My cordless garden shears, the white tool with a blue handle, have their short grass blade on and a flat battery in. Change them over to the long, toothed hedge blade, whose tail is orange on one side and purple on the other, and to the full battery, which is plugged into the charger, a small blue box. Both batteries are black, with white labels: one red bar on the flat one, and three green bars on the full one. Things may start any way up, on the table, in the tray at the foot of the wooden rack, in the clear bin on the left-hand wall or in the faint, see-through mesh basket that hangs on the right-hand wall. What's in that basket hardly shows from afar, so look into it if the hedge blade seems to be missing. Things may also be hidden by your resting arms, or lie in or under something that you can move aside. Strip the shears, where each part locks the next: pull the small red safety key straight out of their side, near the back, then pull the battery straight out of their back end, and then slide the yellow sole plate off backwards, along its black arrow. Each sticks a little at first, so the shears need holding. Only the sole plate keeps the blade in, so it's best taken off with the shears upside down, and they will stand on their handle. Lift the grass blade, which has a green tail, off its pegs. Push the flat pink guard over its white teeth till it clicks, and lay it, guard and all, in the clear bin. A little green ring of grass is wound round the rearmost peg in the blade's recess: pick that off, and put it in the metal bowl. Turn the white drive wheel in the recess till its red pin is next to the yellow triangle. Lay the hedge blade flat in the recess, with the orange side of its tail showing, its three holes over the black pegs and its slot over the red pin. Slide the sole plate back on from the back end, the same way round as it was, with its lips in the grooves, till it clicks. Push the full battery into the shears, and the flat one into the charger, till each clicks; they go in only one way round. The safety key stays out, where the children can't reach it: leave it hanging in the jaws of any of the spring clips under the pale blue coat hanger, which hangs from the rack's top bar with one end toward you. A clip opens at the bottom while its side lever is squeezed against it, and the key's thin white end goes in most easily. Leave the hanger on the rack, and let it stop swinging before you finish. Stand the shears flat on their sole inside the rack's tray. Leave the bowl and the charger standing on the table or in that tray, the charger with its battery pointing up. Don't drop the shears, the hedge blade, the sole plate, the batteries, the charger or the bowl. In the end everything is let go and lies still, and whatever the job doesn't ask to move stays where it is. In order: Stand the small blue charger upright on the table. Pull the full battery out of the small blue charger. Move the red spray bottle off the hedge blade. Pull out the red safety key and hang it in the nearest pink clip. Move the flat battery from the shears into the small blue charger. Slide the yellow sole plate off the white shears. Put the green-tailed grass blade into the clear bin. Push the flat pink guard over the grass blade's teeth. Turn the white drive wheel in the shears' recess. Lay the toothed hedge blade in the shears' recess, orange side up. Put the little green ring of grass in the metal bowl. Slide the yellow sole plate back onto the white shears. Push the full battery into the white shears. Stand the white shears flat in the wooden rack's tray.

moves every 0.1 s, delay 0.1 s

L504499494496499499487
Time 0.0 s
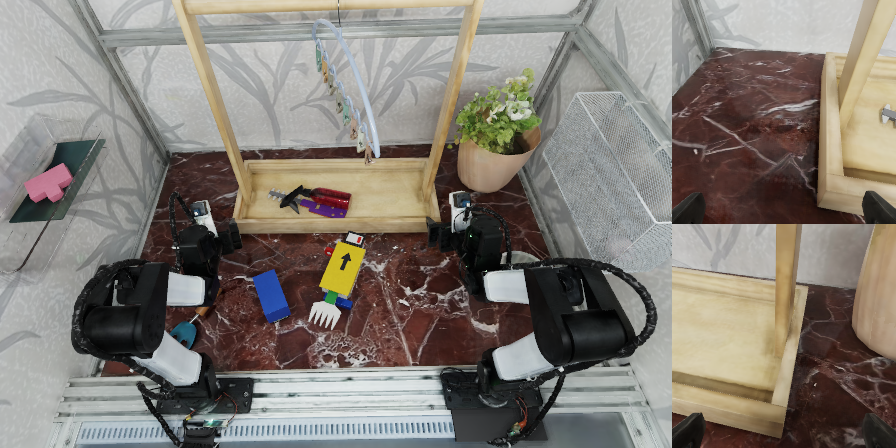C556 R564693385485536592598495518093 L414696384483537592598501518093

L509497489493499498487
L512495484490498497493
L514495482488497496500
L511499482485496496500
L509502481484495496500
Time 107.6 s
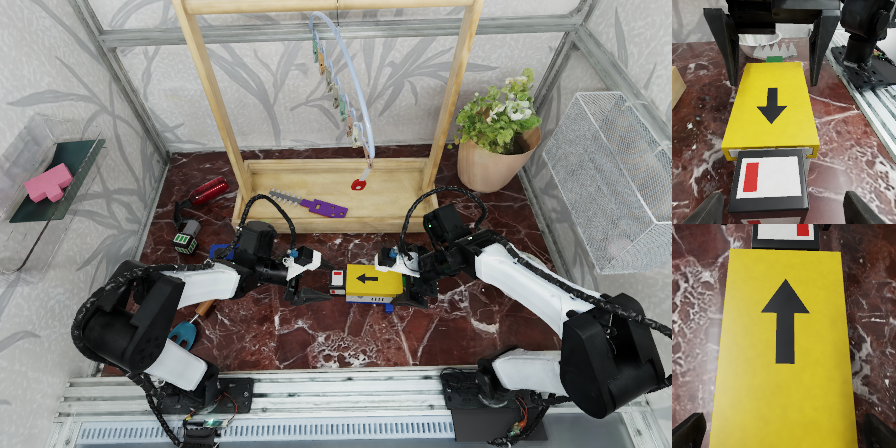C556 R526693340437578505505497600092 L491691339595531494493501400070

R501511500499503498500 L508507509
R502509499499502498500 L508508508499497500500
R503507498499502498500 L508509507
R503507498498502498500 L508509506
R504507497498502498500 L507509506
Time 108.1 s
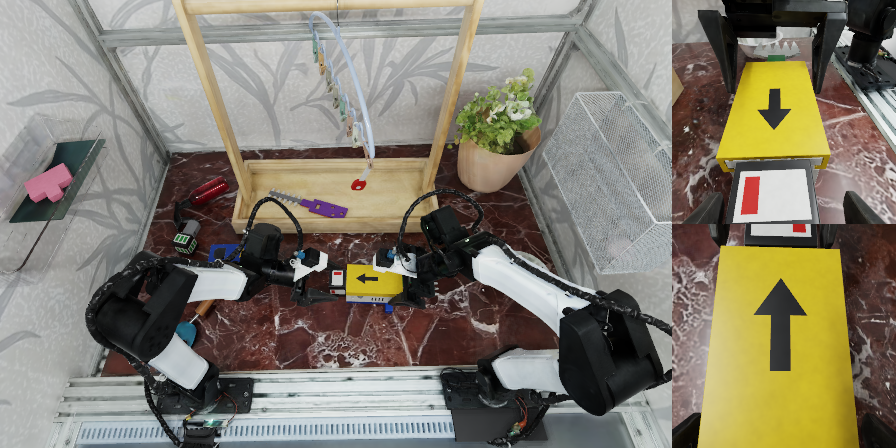C556 R525694340437578506505496600092 L494693339595530494493501400070

R504507497498502498500 L504507506
R503506497 L502505506
R502504498 L501504506
L501504505
L501504505
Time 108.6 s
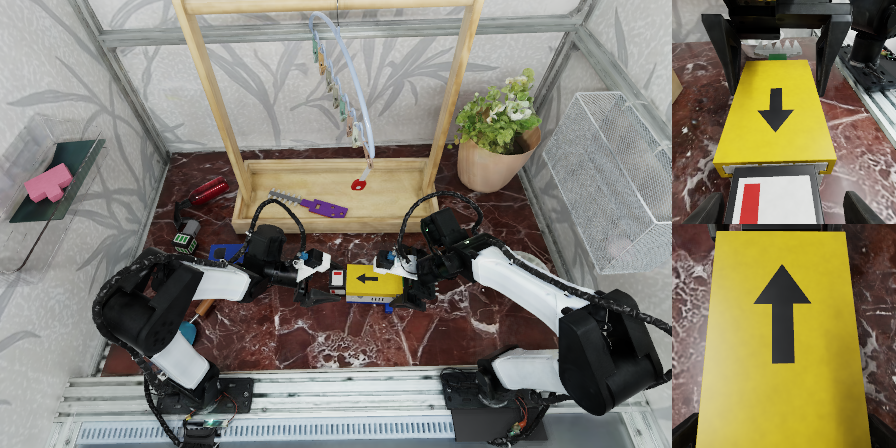C556 R526696340439579506507498600092 L496694340595530494494501400070

L501505505
L500504504
L500502503
hold
hold
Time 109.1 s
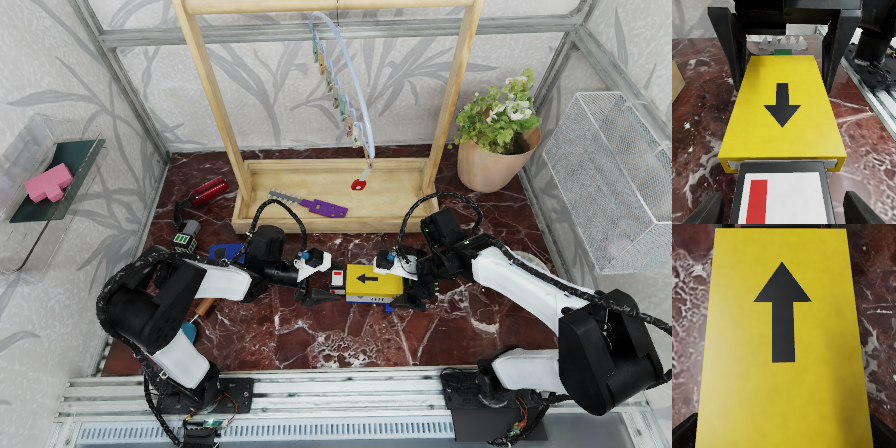C556 R526696340439579506507498600092 L496695341595531496495500400070

hold
hold
R500500500500500500460 L500500500501500500460
R500500500500500500460 L500500500501500500460
R500500500500500500460 L500500500500500500460
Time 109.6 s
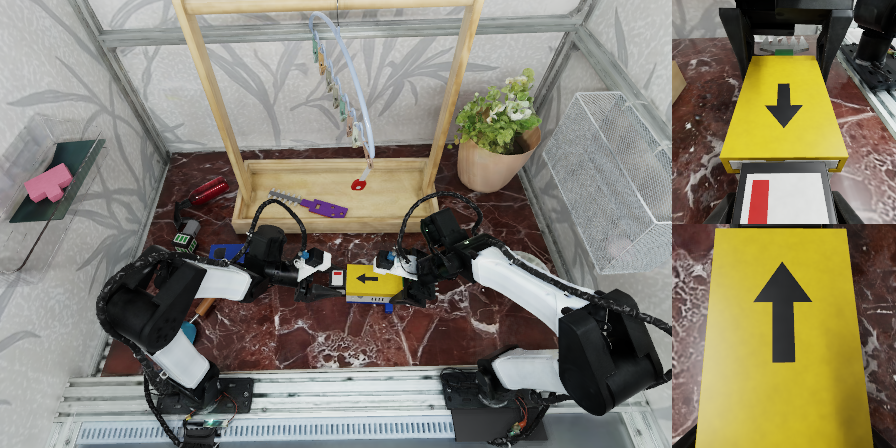C556 R526696340439579506507498600073 L496695341595531496495501400048

R500500500500500500460 L500500500500500500460
R500500500500500500460 L500500500501500500460
R500500500500500500460 L500500500500500500460
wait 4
R502501500 L497499502500499501490
R505502500499501499490 L493499503500497503490
R506504500499502498490 L491498503500496504490
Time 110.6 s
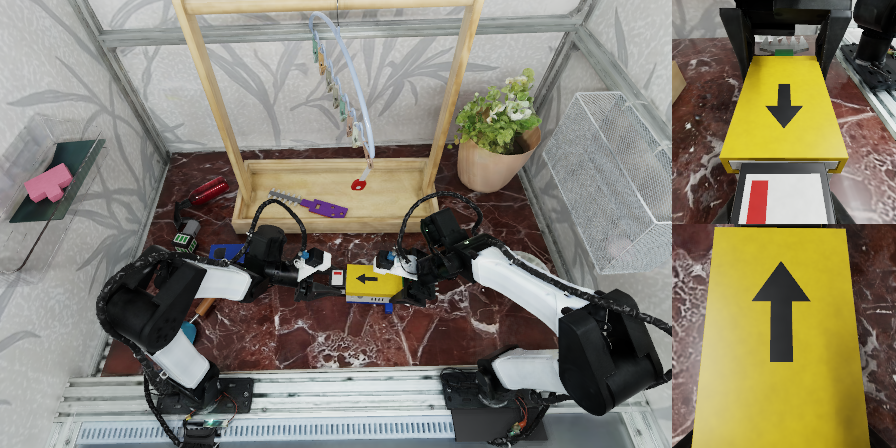C556 R526696340439579506507498600072 L496695341595531496495501400044

R507505500499502497490 L489497502499495506490
R508506498498502496490 L488497502499495506490
R509507498498502496490 L487497503499495505490
R510507498498502495490 L488497504500496505490
R511508498498503494490 L488497504500496504490
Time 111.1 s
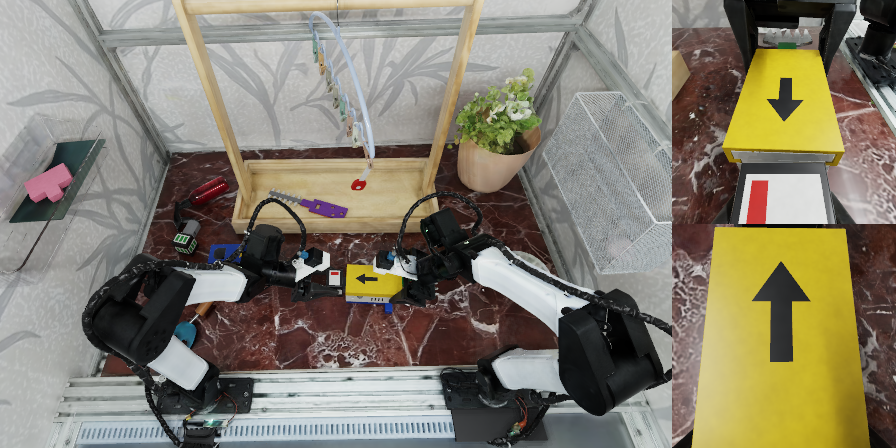C556 R526696340439579506507498600072 L494694340594535499499500400044

R508506498498502495490 L483499504500498502490
R506505498499501497490 L480500505500499499490
R505504498499501497490 L478501504500501498490
R505504498499501497490 L484500503
R504503498 L487500502502501498490
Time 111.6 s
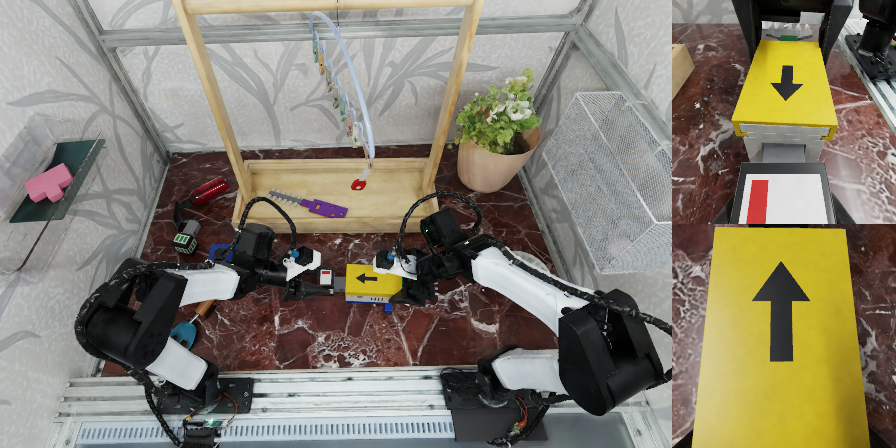C556 R526696340439579506508498600072 L488694341594535499499499400044

R504502498499500498490 L489500502502502498490
R503501499500500499490 L488501501501502497490
R502501499 L488501501501502497490
R501500499500500500490 L489501501501503497490
R500500499 L490500499501503497490
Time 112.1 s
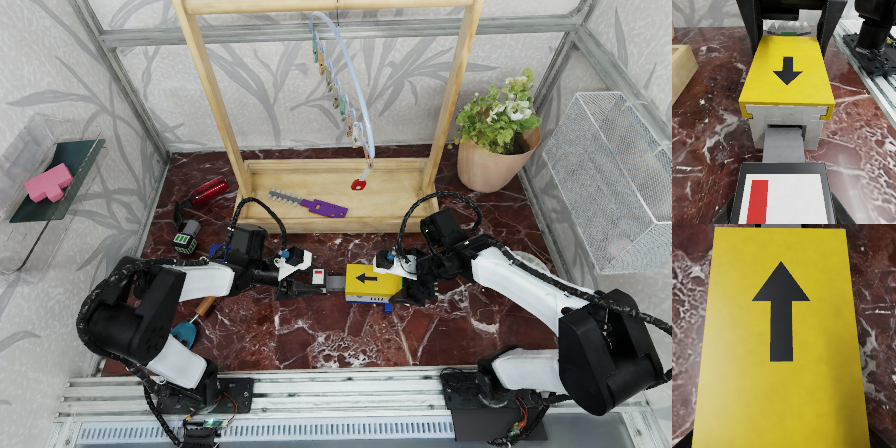C556 R526696340439579506508498600072 L484695342594534499499500400044

L495496497501504496490
L499491496501504495490
L501490496501505495490
L501490496500504495490
L501490497500504495490
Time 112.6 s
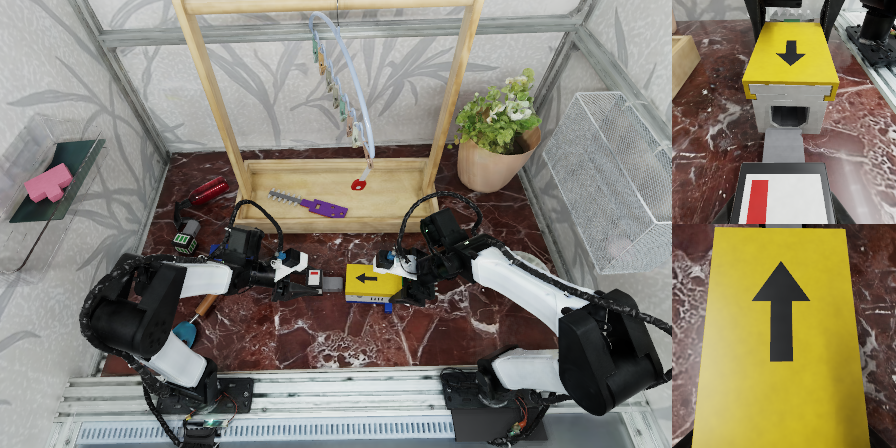C556 R526696340439579506508498600072 L482698342594535499499501400044

L501490497500504495490
L501491498500503496490
L501493499500502497490
L500495500
L500497500
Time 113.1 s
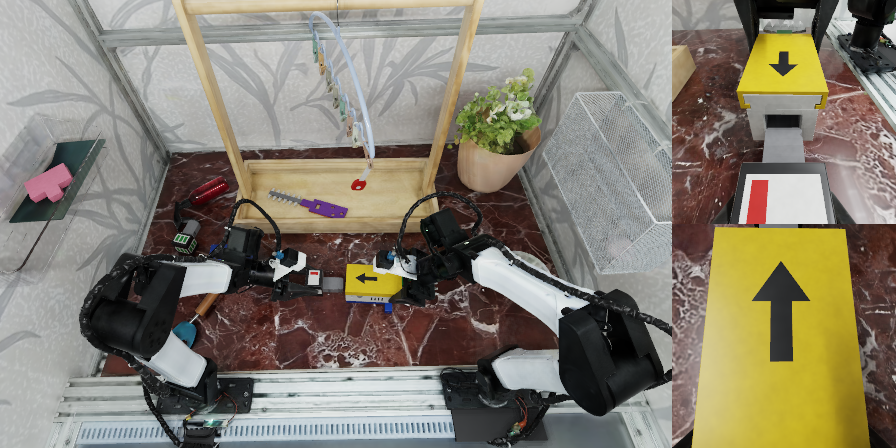C556 R526696340439579507508498600072 L482696341595531496496500400044

hold
hold
hold
L494495502501500503490
L488490504501500506490
L483486505501499509490
